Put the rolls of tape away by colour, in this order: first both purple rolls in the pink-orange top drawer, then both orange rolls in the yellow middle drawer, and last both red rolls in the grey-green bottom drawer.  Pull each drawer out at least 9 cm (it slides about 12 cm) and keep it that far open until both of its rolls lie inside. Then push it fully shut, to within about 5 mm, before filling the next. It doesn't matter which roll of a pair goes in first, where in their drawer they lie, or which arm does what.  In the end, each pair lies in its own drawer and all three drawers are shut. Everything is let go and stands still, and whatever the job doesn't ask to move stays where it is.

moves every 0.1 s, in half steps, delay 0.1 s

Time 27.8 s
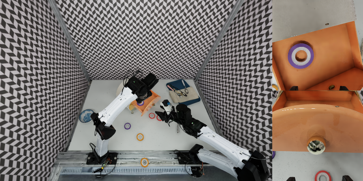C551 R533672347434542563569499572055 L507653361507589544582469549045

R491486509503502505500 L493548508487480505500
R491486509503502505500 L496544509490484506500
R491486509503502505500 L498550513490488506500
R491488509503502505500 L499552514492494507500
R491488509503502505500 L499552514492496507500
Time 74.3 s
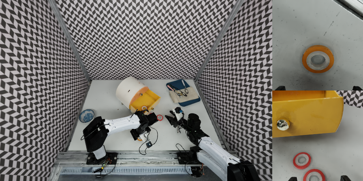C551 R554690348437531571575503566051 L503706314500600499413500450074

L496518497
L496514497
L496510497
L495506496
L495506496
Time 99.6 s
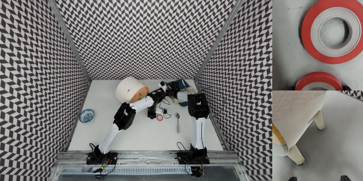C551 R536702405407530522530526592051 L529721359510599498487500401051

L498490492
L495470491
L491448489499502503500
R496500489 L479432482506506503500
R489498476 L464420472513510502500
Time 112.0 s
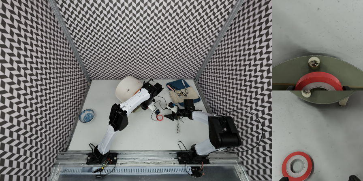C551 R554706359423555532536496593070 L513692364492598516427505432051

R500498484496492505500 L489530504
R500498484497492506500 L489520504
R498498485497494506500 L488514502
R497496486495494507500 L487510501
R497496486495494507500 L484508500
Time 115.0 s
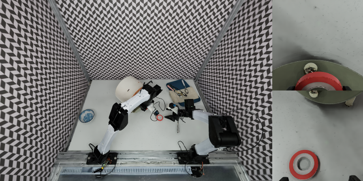C551 R554705357420553528533499594070 L512696365489598515428503431051

L499482498
L499470498
L496448497
L495436496503500498500
R488500500501504502500 L476442477509504500500
R479498500504506503500 L456456458514508504500
R455494498506516506500 L446464441518508499500
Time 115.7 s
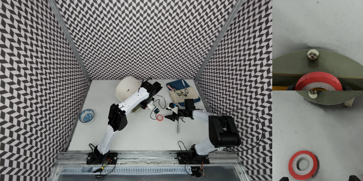C551 R554705357420553529533499594070 L509688363490598517427504431051

R434488493508526507500 L457460448526506490500
R420476501512536509495 L474474457526500481500
R421466523517546511495 L482490469523494476500
R424464540519552517491 L488500479518488474500
R428464547520556523494 L492502486515484473500
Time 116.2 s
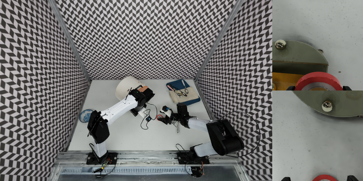C551 R539706352421550536541499591065 L496683350493596526427513433051

R432468551521556530491 L498496492513484474500
R434474550519556535494 L498494492511484475500
R446472551522554536494 L500494496508486477500
R454462553522552536500 L502494495505488481500
R478452547522542531500 L509496500505492484500
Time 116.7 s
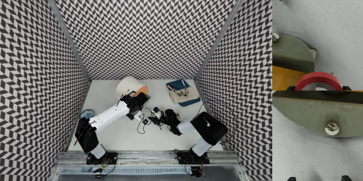C551 R521709355427539556560500580052 L490683345500595532434524429051

R486448549519532526500 L511498499501494486500
R487448551519524522500 L510498497500494488500
R487458542514518517500 L510498497500494488500
R485472531511514512500 L510498497500496491500
R486480524508512510500 L511498499500496491500
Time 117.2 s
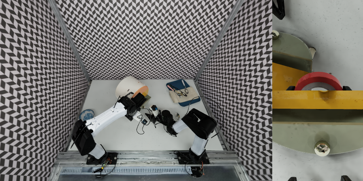C551 R518706361430531565568500573052 L489682344502594533436526428051

R486482524507510508500 L512498500500498491500
R488482520507510508500 L512500500500498491500
R490484519507510508500 L512500500500498491500
R491488517506510506500 L512500500501498493500
R491488517506508506500 L513498502501498493500
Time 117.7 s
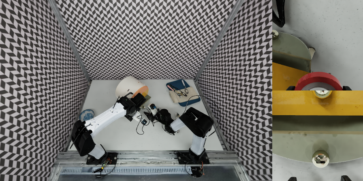C551 R515707364431530565569500573052 L489682344503595532436527428051

R492484514506508506500 L513498502501498493500
R493486513506508506500 L513498502501498493500
R496488509504508507500 L513498502501498493500
R499490507503508505500 L513498502501498493500
R500486504504508507500 L513498502501498493500
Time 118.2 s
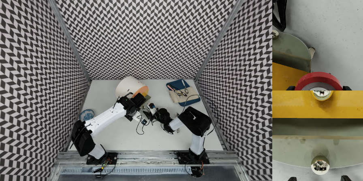C551 R514707366430529566569500573052 L489682344503594533436527428051

R500486504506508506500 L510500501499498494500
R500484504506508506500 L507500501
R500486504506508506500 L504500500
R500484504506508506500
R500484504506508506500
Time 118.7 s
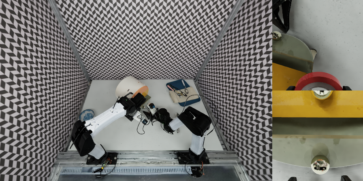C551 R514707366430529566569500573052 L490682344505595532437528427051

R500484504506508506500
R500484504506508506500
R500484504506508506500
R500486504506508506500
R503490505503506505500
R504496503
hold
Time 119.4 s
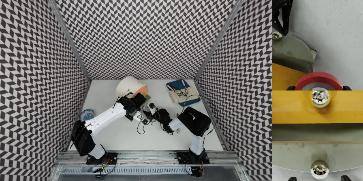C551 R513705366432526568571500571052 L491682344505595532438528427051

hold
hold
R497504506
R491508512
R489508513
R486502517
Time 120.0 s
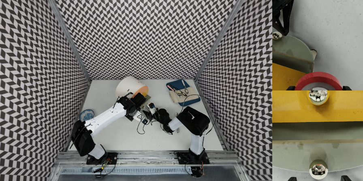C551 R513706367432527568571500570052 L491682344505595532438528427051

R485498515
R484498516
R485500515
R484500513
R486504512
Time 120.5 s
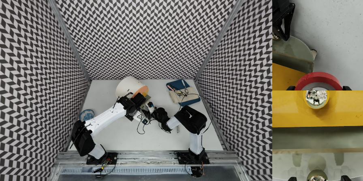C551 R511706370432525569571500570052 L491682344505595532438528427051

R489506509499500498460
R493506504499500498460
R496506500499500498477
R498504501499500498487
R498504501499500498487
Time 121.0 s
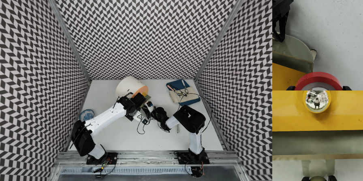C551 R510706371432525569571500570024 L491682344505595532438528427051

R498504501499500498487
R498504501
R498504501
R498504501
R498504501
R498504501
R498504501
R500504500
R501504497
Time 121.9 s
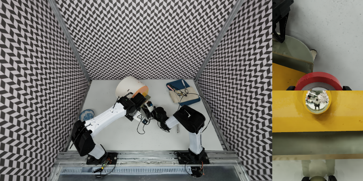C551 R509706372432525569571500570024 L491682344505595532438528427051

R501504497
R501504497
R501504497
R501504497
R501504497
R501504497
R502504499
R502504499
R502504499
R502504499
R502504499
R502504499
R502504499
R501504497
R502504499
R502504499
R501504497
R510504490
R517504481
R538506461
R554506445
R563506437
R565506436
